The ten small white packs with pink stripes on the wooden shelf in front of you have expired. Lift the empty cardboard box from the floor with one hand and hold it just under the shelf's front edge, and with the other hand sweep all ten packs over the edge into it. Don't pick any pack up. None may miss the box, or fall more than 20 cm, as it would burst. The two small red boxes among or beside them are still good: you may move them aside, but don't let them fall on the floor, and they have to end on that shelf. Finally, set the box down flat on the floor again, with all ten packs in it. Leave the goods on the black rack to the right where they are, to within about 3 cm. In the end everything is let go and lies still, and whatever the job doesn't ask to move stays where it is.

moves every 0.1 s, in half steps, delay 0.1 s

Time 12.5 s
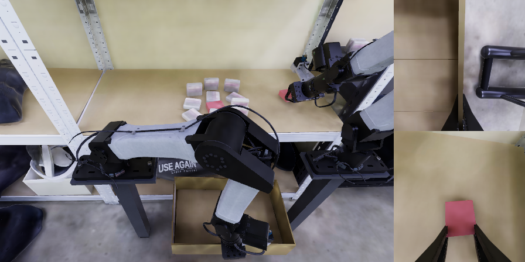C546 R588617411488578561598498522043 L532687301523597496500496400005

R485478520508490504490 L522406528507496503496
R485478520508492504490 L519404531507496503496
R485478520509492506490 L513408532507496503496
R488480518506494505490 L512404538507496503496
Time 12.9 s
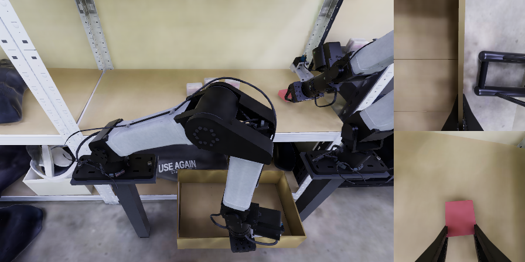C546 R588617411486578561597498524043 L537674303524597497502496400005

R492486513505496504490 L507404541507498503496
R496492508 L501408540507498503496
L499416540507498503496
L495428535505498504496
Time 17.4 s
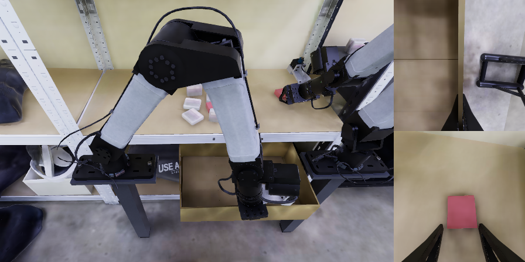C546 R586620413483576563596499527063 L539648314523597500503499400005

R495444486512494504500
R488460479508488504500
R479482473501482504500
R458500471496468505500
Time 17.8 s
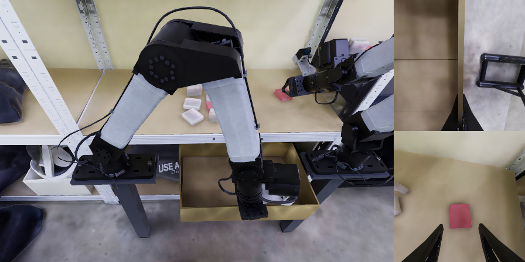C546 R586610415481568571596498527063 L539648314523597500503499400005

R442502472497456507500
R427494475503446508500
R417492475506440508500
R414488477507438510500
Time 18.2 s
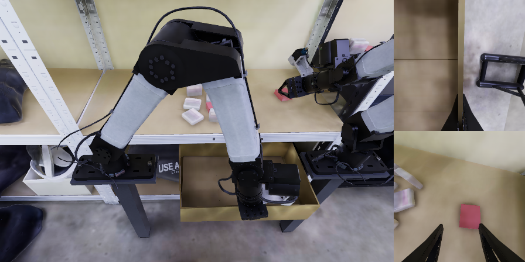C546 R580610413469567568591500542063 L539648314523597500503499400005

R409482481511436512500
R409472488515436514500
R406464495519436513500
R407456499521436517500
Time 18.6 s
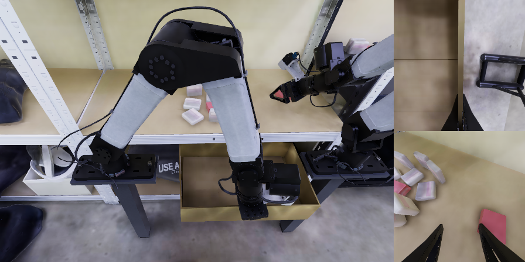C546 R570612409450565557577504564063 L539648314523597500503499400005

R406450502525436519500
R412454500526440523500
R414456496525442529500
R418460494526442533500
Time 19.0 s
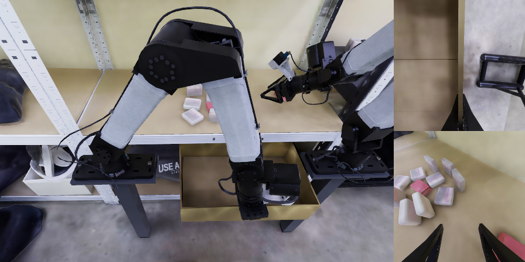C546 R561610409435559547561504579063 L539648314523597500503499400005

R419458496525442536500
R419456496522440536500
R418454494521438534500
R418456491518436529500
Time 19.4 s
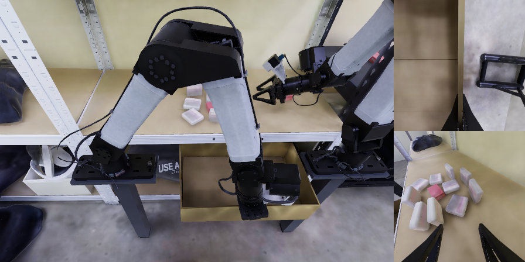C546 R551610408417547531538507592063 L539648314523597500503499400005

R421462484513434525500
R425470477508434521500
R432484465500434517500
R437494456494436512500
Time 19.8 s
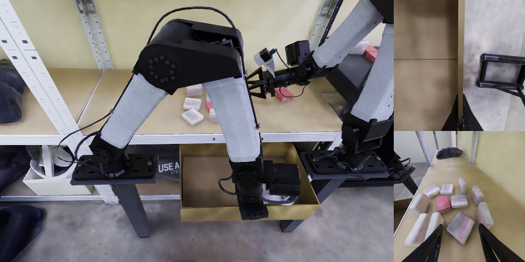C546 R541606411408537514515500599063 L539648314523597500503499400005

R445496453490440510500
R460496453487450509500
R468496451485458503500
R476496451484464499500
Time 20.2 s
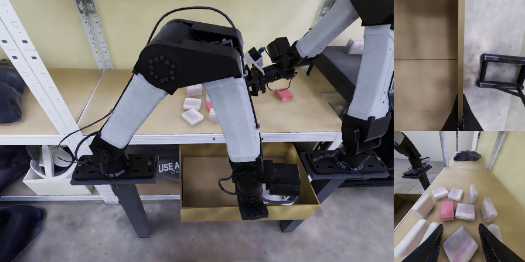C546 R531606411407534489487495599063 L539648314523597500503499400005

R478494454485468496500
R480494458485472496500
R486496459482478495500
R488496462483480493500
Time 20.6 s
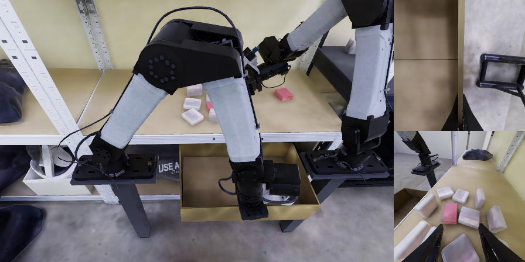C546 R527606409410537478474493596063 L539648314523597500503499400005

R488496465486480488500
R487496470488482486500
R491498470486486488500
R500502468483490490500
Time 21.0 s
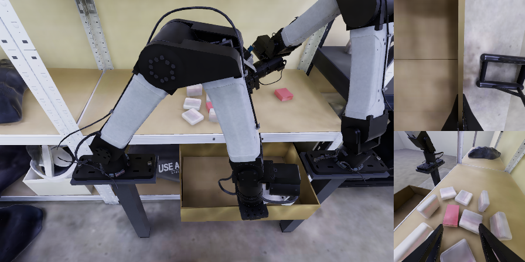C546 R525606408413540473467493594063 L539648314523597500503499400005

R504502471481494494500
R502500474482494495500
R500496478483496497500
R500496478483496497500
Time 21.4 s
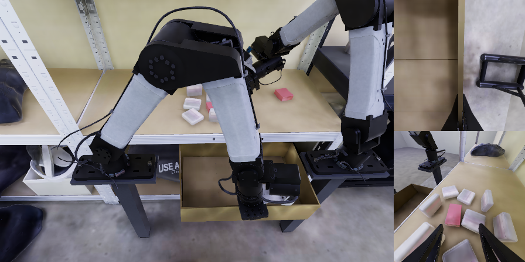C546 R525607407415543471465494593063 L539648314523597500503499400005

R500494478486496498500
R501496480487496499500
R501496484487498499500
R502496489490500500500
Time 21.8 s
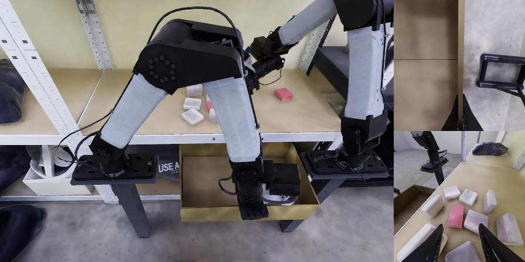C546 R525606406416543468463497593063 L539648314523597500503499400005

R500494493494500502500
R499494496
R499494498
R499496498
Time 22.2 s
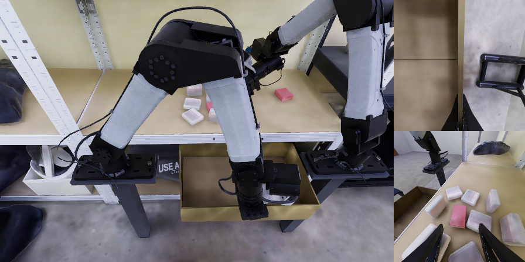C546 R525607404416542466463501593063 L539648314523597500503499400005

hold
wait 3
R492504496502500496500
R484506491503500491500
R469514487509500482493
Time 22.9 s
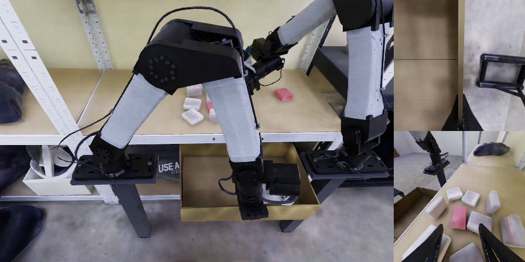C546 R524606404416542465462502593063 L539648314523597500503499400005

R461520486513502474493
R456526489520504466491
R455524495524506464495
R467524508526508464500
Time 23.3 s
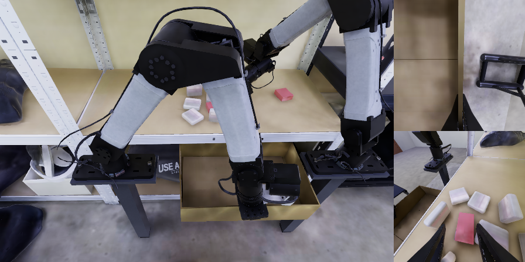C546 R517610397423551462459506591054 L539648314523597500503499400005

R479526519529510465500
R488526532531510461500
R490526538536510458500
R494528536536508458500
